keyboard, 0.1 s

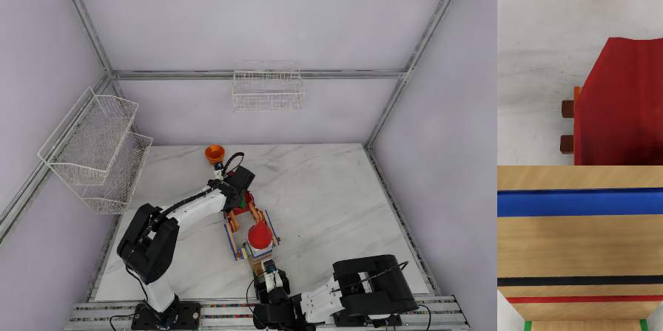R 57 865 252, -33 48 81, 93 2 37, 63. L -94 754 511, -26 73 63, 93 1 38, 3. Camera 878, 0 76 65, 100 0 0

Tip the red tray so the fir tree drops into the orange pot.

R> x41 L> x3
